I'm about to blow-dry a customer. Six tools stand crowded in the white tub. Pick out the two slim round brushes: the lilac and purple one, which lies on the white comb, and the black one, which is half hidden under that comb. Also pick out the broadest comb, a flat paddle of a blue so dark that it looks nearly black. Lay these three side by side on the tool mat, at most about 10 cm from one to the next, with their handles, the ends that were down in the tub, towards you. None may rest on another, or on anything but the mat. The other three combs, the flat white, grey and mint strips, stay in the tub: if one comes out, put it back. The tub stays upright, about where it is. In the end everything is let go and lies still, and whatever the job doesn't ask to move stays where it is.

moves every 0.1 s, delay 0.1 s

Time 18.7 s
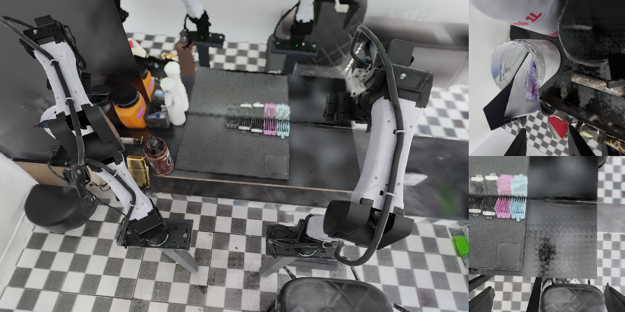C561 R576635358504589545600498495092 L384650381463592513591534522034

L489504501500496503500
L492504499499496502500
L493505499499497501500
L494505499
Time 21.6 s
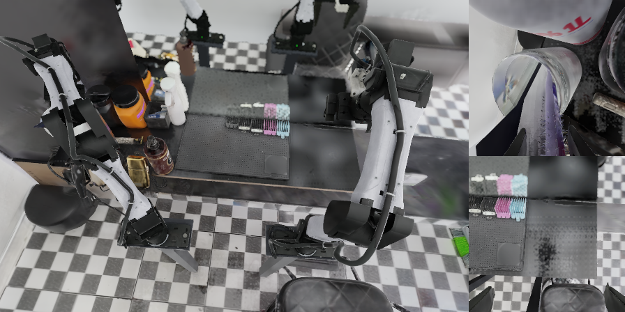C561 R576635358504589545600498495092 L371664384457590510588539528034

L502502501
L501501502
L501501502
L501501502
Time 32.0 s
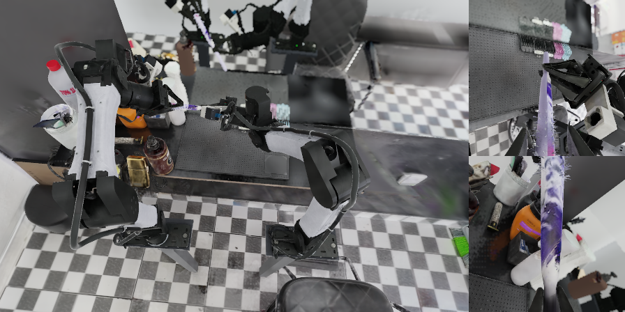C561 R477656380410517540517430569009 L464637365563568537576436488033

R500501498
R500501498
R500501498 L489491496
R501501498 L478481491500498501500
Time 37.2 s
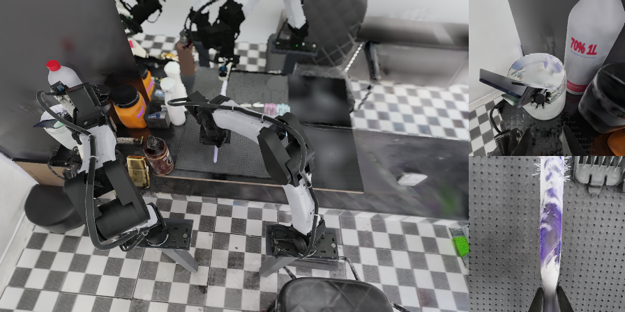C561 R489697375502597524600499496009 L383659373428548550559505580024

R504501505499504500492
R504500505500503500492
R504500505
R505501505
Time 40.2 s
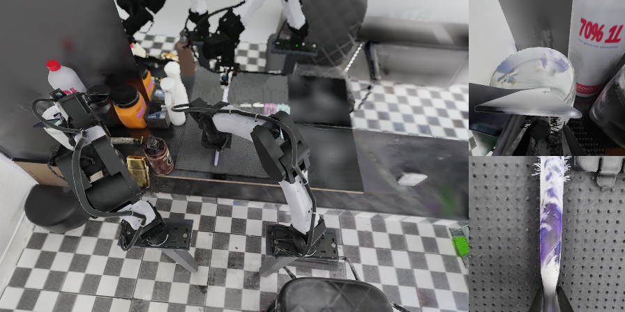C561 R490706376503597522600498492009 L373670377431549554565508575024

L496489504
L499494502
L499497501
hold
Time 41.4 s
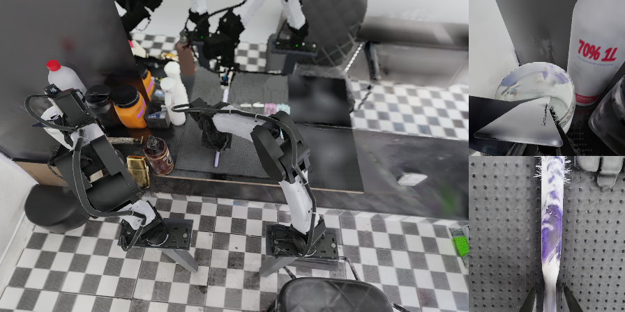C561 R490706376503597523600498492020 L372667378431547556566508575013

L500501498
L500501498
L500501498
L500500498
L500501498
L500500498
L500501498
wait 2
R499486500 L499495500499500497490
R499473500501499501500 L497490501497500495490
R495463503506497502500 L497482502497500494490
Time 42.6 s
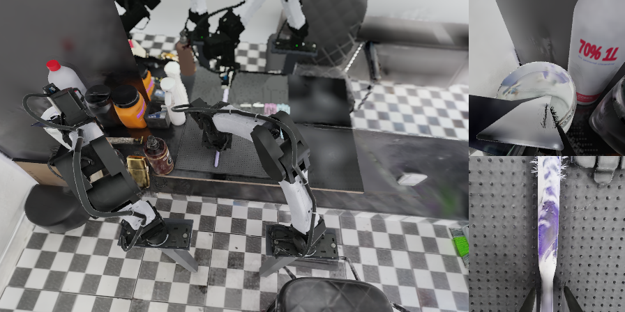C561 R491706375505598521600496492020 L371666377432549555566508575013

R492457506510494504500 L498476504499500494490
R492455505515490504500 L501465504501500496490
R492459502517487502500 L504455504503501498490
R494468497517485500505 L508448502504501500490
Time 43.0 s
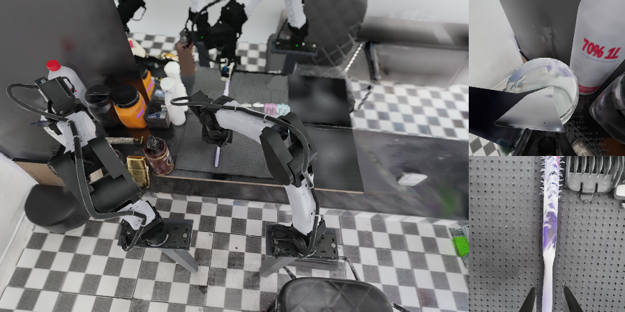C561 R490695377500595530600501496020 L372661376437560549567509574013

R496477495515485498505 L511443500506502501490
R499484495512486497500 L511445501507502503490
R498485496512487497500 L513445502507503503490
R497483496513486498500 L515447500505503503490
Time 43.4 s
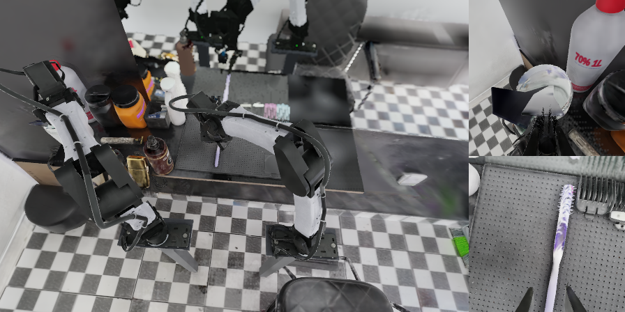C561 R488687376494589544600503508024 L374648373439562550568509573006

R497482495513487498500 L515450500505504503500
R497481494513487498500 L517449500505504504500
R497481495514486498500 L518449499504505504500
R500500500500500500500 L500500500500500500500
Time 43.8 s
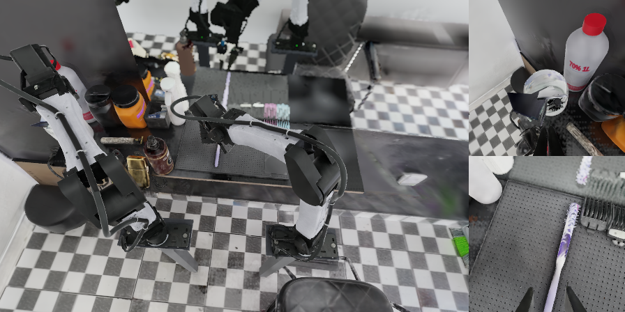C561 R487682376487582555598502519024 L378635371440562551569509572000

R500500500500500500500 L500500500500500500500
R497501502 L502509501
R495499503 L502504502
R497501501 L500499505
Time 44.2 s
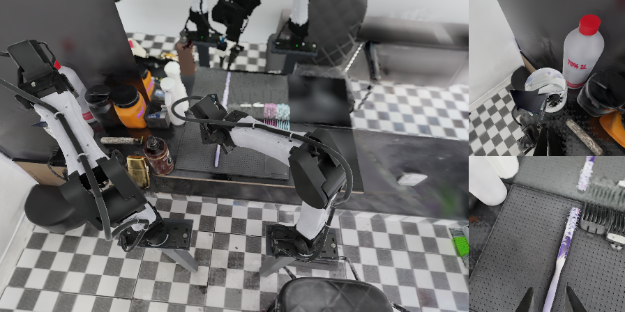C561 R487681376486581557598502521024 L380634369440562550570509571000

R497501501 L501500505
R497501501 L503513511498496498514
R497501501 L505524516495492496512
R498502500 L503524515495491495508
R499502500 L499522513496490496512
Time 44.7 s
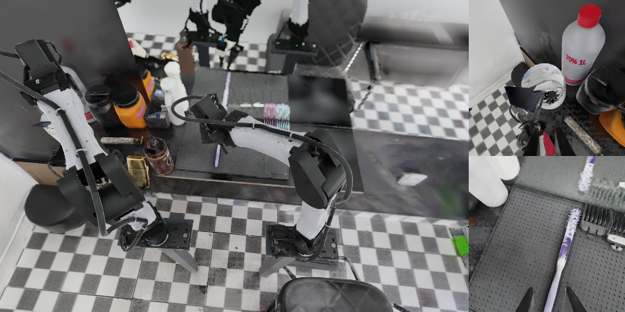C561 R487681376486581557598502521024 L381639372441567546569511572012

R500503500 L497514511499489498512
R500503499 L498513511499489499505
R500503499 L498511509499491499500
R500503499 L496510508500492499500
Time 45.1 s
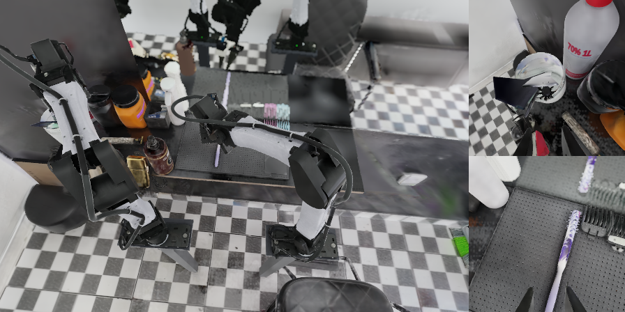C561 R487680376485581557598503521024 L381645375441571538563512577023

R500503499 L494507508500493500500
R500503499 L495506508500494500500
R500503499 L496507508500495500500
R500503499 L497507508500496500500
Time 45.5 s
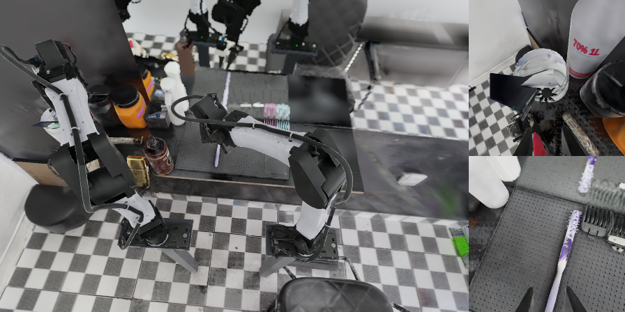C561 R487680376485581557598503521024 L380648376440573534559512580023

R501503499 L496506508500496500500
R500502499 L496506509500496500500
L497504507500497500500
L499502506
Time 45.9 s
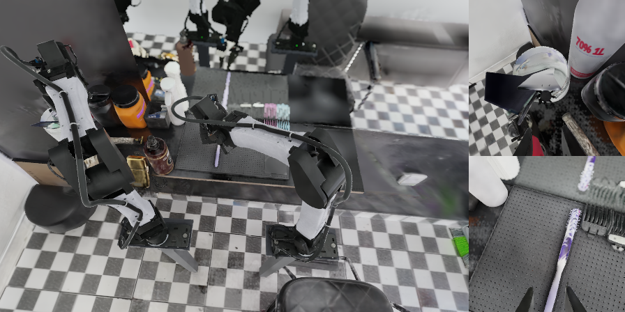C561 R487681376486581557598502521024 L379651377441574531558512581023

L499500505
L499499506
L499499505
L499499505
L500500504
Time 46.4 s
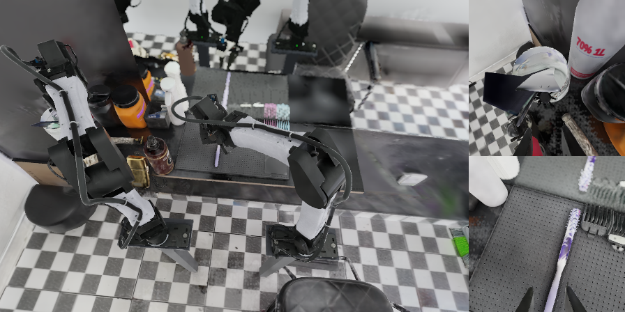C561 R487681376486581557598502521024 L378651377441574531557512581023

L500500503
L499499502
hold
hold
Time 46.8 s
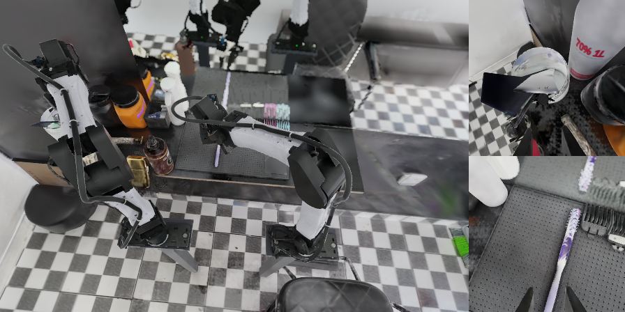C561 R487681376486581557598502521024 L378651378440574530556512582023

hold
hold
L496507504
L492513508
L488519508
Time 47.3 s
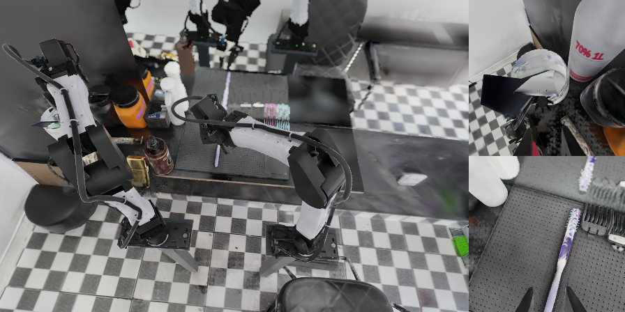C561 R487681376486581557598502521024 L378651379439573531556512582023

L488522505
L492519501
L493520498497501498500
L493520498497501498500
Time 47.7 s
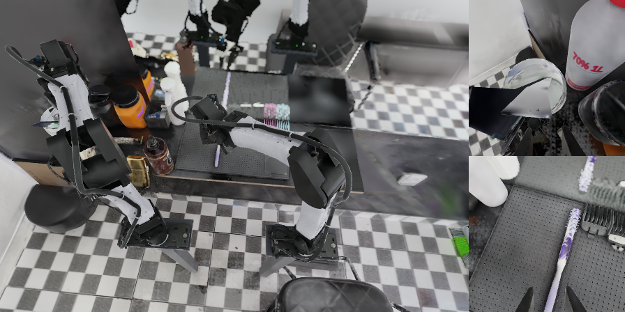C561 R487681376486581557598502521024 L374654383438572532555511583023

L494522497497501498500
L496522496496501497500
L497522496496502497500
L496521497496502497500
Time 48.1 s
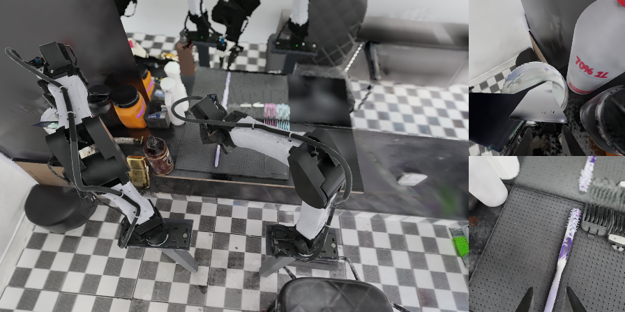C561 R487681376486581557598502521024 L372656383437571532555511583023

L496521497497502497500
L496522497497502497500
L498519496497502497500
L500517495496502497500
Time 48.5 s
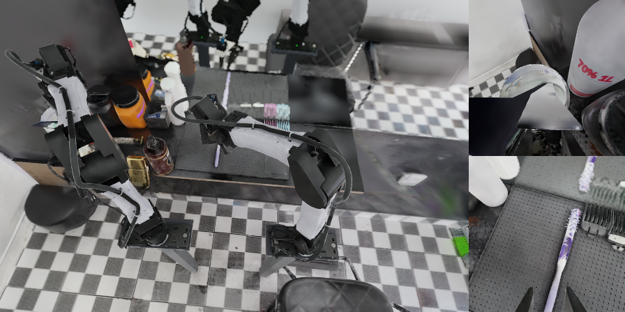C561 R487681376486581557598502521024 L371657384437571532555511583023

L501516495496502497500
L501515495497502497500
L501515495497502497500
L501515495497502497500
L501511496498502498500
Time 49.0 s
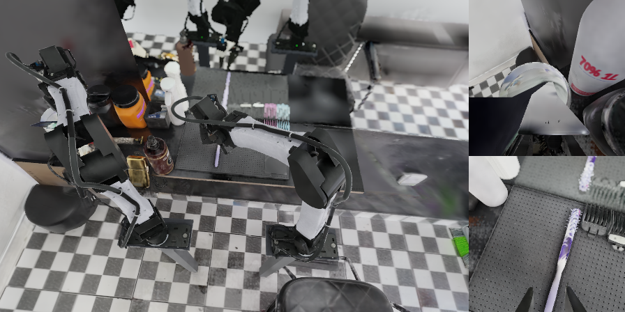C561 R487681376486581557598502521024 L370659384438572531555512583023

L501506498
L501503500
hold
hold
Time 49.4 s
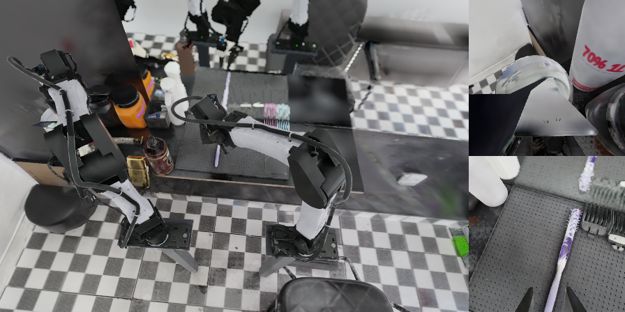C561 R487681376486581557598502521024 L371662383440574531557512582023

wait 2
L498499499496497500500
L496500500493495499500
L495498501494496500476
L494492504499496502476
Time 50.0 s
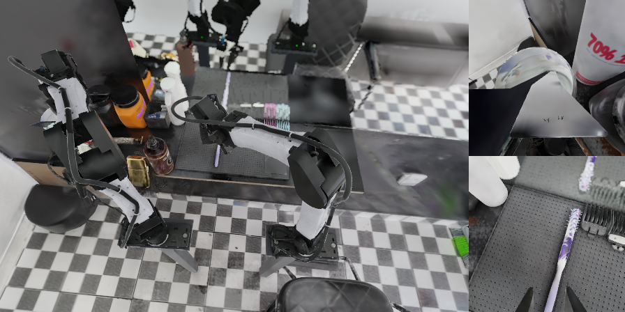C561 R487681376486581557598502521024 L371664382442577526556516581018

L497489503501497503488
L497488504502498503488
L497488503502498503488
L497488503502498503490
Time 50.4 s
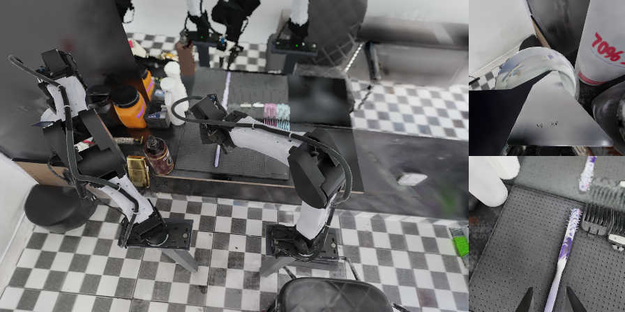C561 R487681376486581557598502521024 L370665382442577524556516581012

L497490502501498502490
L498494501
L499498501
hold
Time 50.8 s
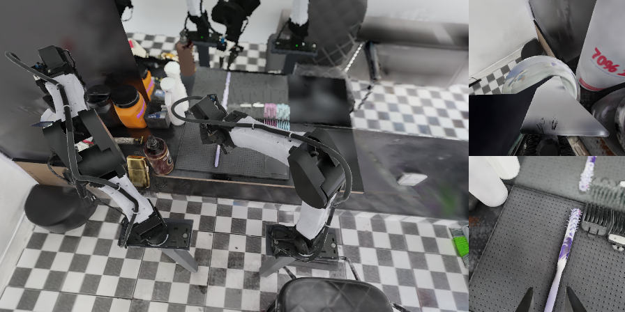C561 R487681376486581557598502521024 L369662382439576524554516583012

hold
hold
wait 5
R499494500504496500500 L500493503
R498488499507493500500 L499486505
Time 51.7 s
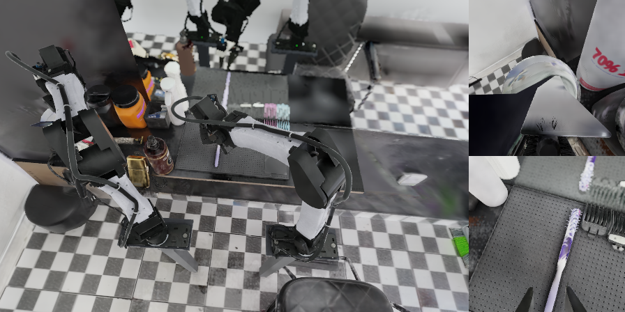C561 R487681376485580558598503521024 L369662383440576523553517583012

R499484496509489498500 L498476509
R501477494511487498500 L498470510502501501490
R500470496513486498505 L499464511501503501490
R500471495513486498505 L501461510501505500490
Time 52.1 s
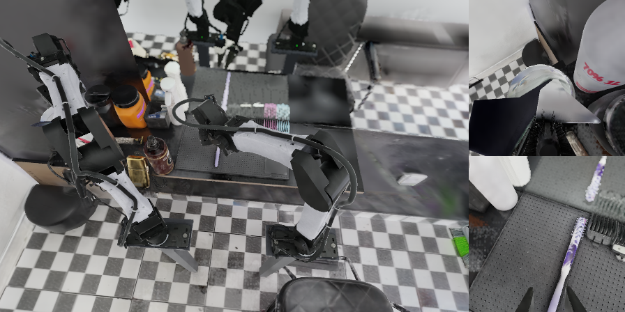C561 R485679376480576562596502529026 L369654385440577523554517582012

R501479495509489497500 L501471509501505500490
R501483494508489497500 L502470509500507500490
R500482495509489498500 L504469508498509499490
R501482495508490498500 L505471509499510499490
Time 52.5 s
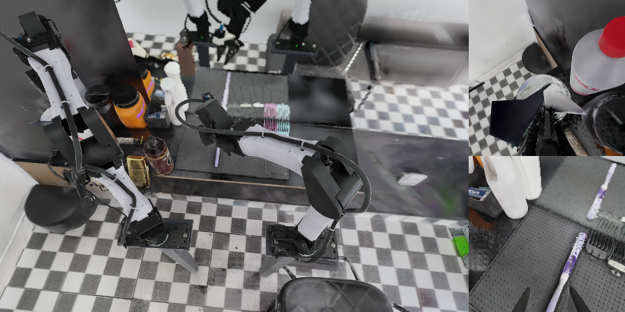C561 R484673376474569567592498539029 L369642387441577525557518581012

R501479494509489498500 L507467508502511500490
R500478495510489498500 L511465505502512500490
R500481495509490498500 L511469505502512500490
R500481495509490498506 L513469502504513502490
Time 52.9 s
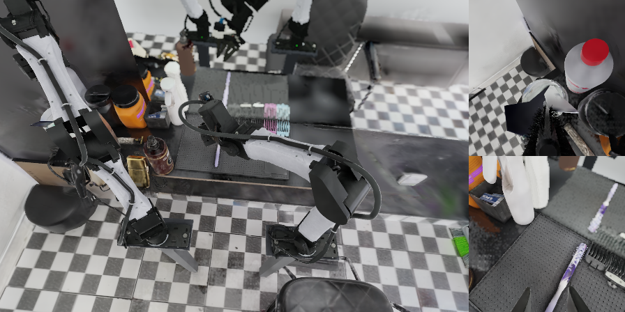C561 R483669375468564570588494546029 L371629387442576530563518576012

R500482494509489498506 L515470499504514502490
R501481494509489498500 L517470496504513502490
R501480494509489498500 L520461489507513503490
R501480495510489498500 L523462484508513502490
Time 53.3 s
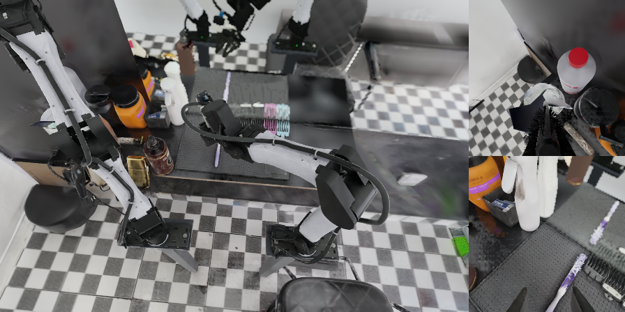C561 R482665374462558571584490553034 L374621387443573538569517570012

R502482495509490499500 L524463479508512501490
R502482495509490498500 L529465472508512498490
R501481495510489498500 L533472468507512495490
R502482497509490499500 L527481473505510494490
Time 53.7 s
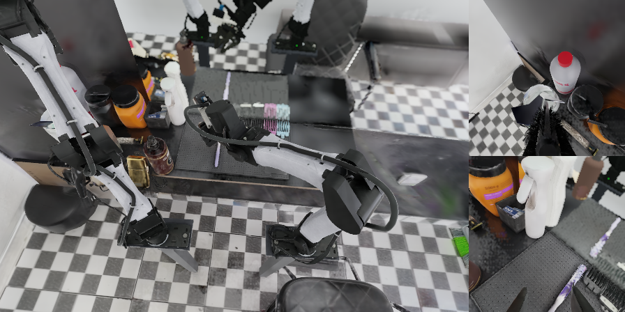C561 R480661373455552572578485560034 L381610381447569549576513564012

R504481497510490498506 L533492479504509490490
R505481497510490498506 L539499484503510487490
R505482497509491498500 L537500487503508488490
R504482497509491499500 L541502492504508487490
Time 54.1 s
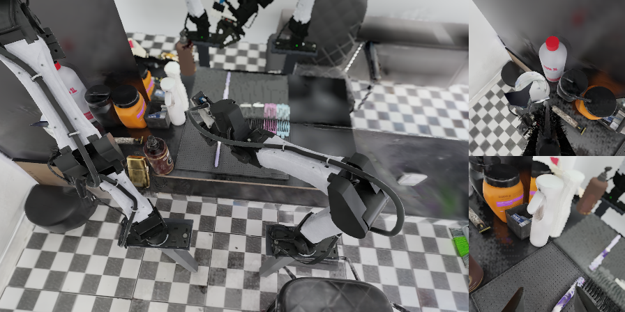C561 R479657372448547571572480566040 L389608374457573553581505559012

R504483497509491499500 L546507497503507486490
R505483497510491499500 L551511499502508484490
R505482497510491499500 L551513499502507483490
R504482497510491498500 L551513498502506483490
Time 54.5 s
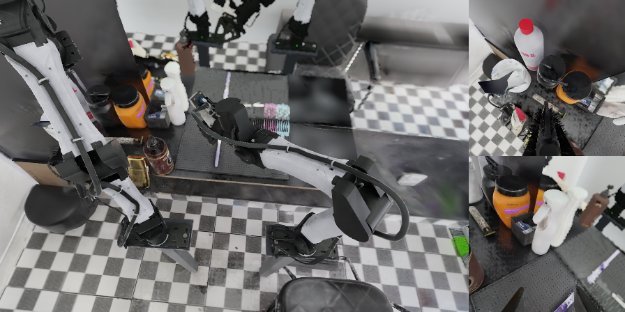C561 R478653372442541570567475570040 L401611374469577556584495553012

R504482497510491498500 L551512499502506483490
R505486497508493499500 L536505498503504487490
R505485497508493499505 L535505499502504487490
R505484497508493499505 L540508499501504485490
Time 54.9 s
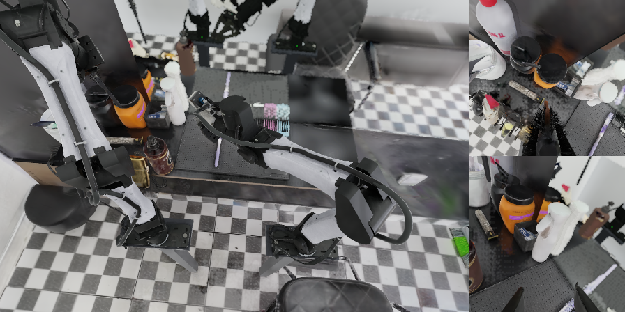C561 R477649371437537568561469573041 L414615375483581556586484549012

R504482497509492499500 L548512499500506483490
R505484497508494500500 L536507497501504486490
R506487497506496500500 L536506498500504486490
R507491498504498500500 L540507498499504485490
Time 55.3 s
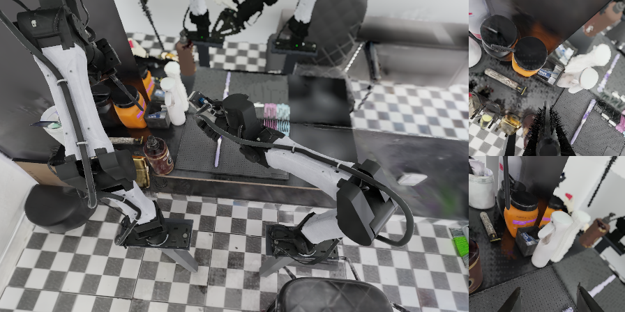C561 R477647370433533566556465575044 L425619377495584555585475546012

R507493499503499500500 L547510499498506483490
R508494499503499500500 L549512498498505481490
R508494500503500500500 L549512497499505481490
R506494499 L547509497499505482490
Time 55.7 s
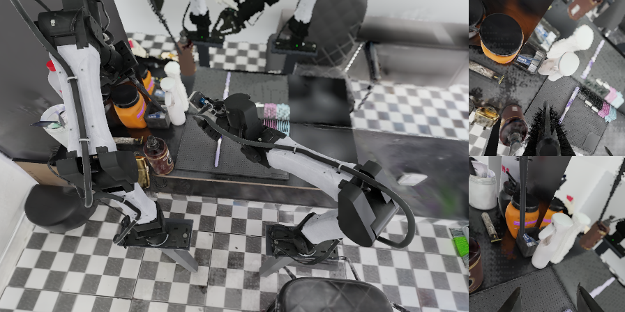C561 R477646370432533566555464575044 L437623379509585552583465543012

R503495500 L536504495500504485490
L531503495500503487490
L528503494500503488490
L528503494500503488490
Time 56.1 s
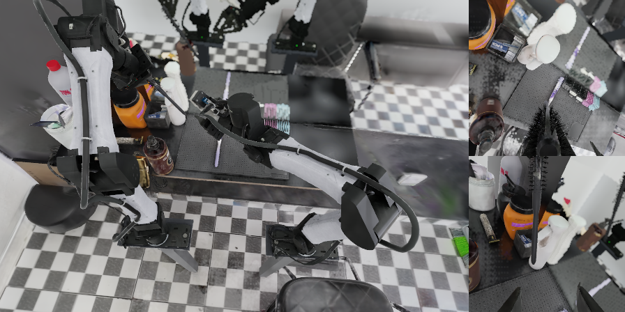C561 R478644370432531566555463575044 L447627380521584549580456541012

L524502494501503489490
L521501494501503490490
L518500493501503492490
L517499493501502492490
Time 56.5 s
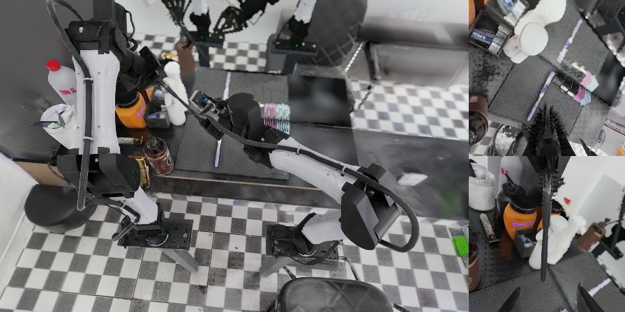C561 R478645370432531566555463575044 L453628380528583549577451540012

L516499493501502493490
L515499493501502493490
L515499493501503493490
L511498493501503494490
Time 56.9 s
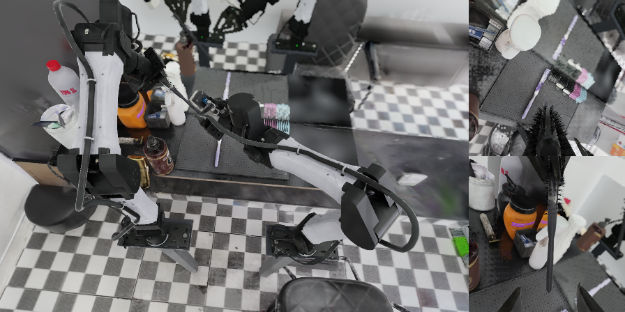C561 R478645370432531566555463575044 L456629381531582548576448540012

L509497493501502495490
L507497493502502495490
L507497493502502496490
L506497493502502496490
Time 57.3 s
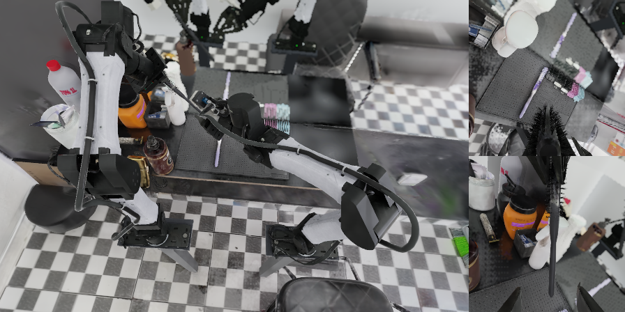C561 R478645370432531566555463575044 L457630381532582548575447540012

L506496493502502496490
L505496494501502497490
L504498497
L502500499
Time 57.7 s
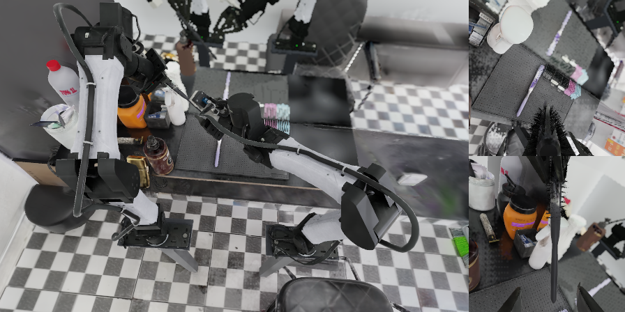C561 R478645370432531566555463575044 L458628379535580549574445538012

hold
hold
hold
hold
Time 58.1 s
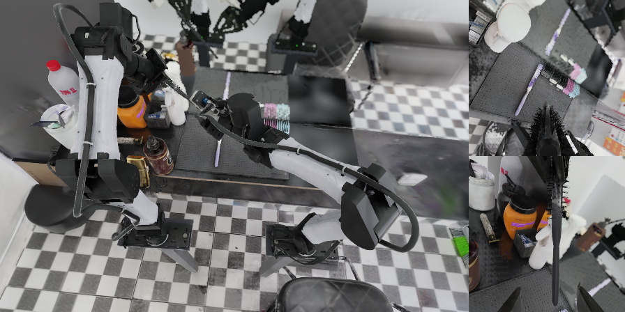C561 R478645370432531566555463575044 L458628379536580549574444537012

R494501506501499501500
R489502512502498502500
R485507517502498502495
R482510519501497502495
R481505520502497503494
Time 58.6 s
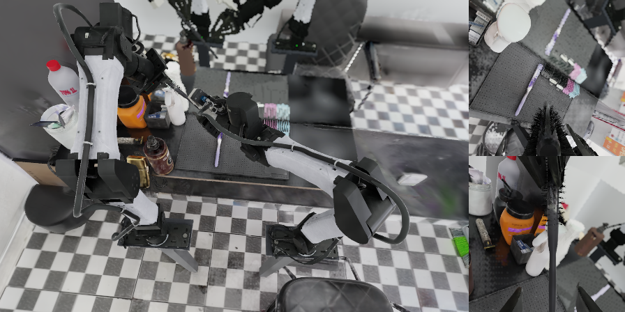C561 R476645374430527567556462574041 L458628379536580549574444537012

R480499520503496504500
R480496521503496504500
R479496520503496504500
R484496514502497503500
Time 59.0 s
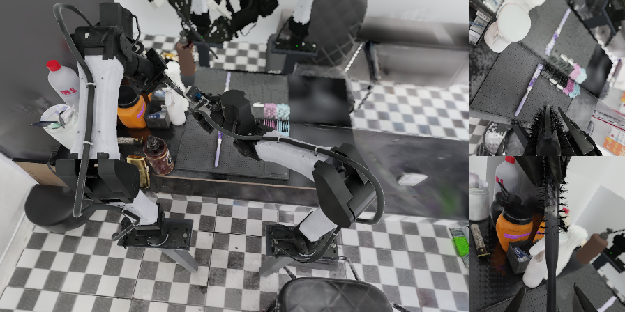C561 R471647380428522566556462574037 L458628379536580549574444537012

R490496508
R493494504501498501463
R494492504501499501463
R494493504501499501488
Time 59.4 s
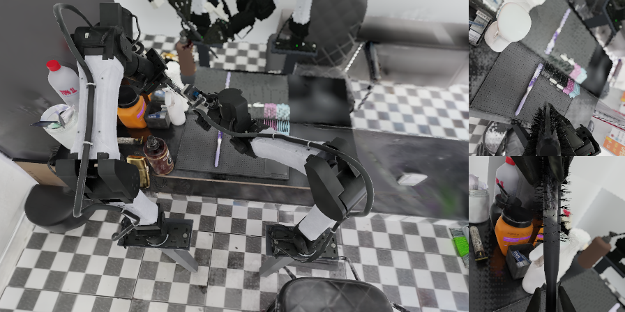C561 R469648381427522565555462575010 L458628379536580548574444538012

R494493504501499501493
R495492504501499502493
R496492503501500502493
R498492502 L503500500
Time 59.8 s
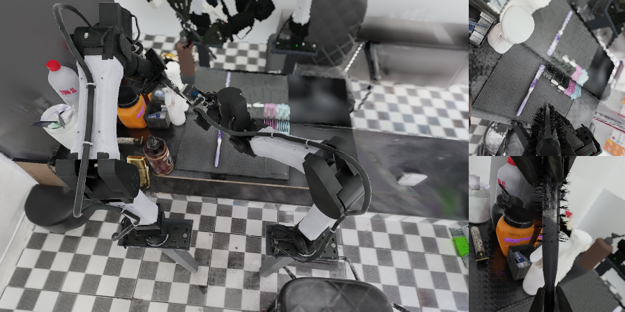C561 R468648382426522564554462575008 L457629379534580549574445539012

R499492501 L503500500
R499493501 L504500499500502498520
R499493501 L504500499500502498520
R499495500 L503500499500501499515
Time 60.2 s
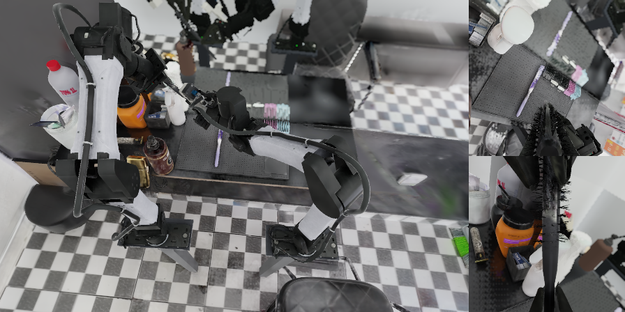C561 R467646383426520564554462575008 L458628379535580549574444538023

R502508497 L498502500
R503512497497501498493 L496502501
R503512498498501498493 L496502501
R503511498498500498493 L488491494
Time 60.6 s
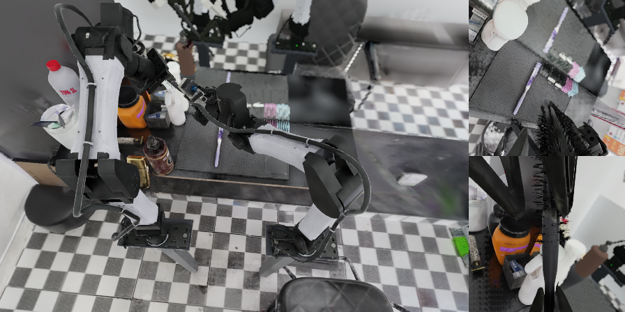C561 R467644383426518565555462574008 L459628379537579548573443537031

R503511497 L480480487500497502500
R501507497 L483477491503497502500
R504511496493505499493 L475478496506494502500
R507514496488510499493 L467486493503490502500
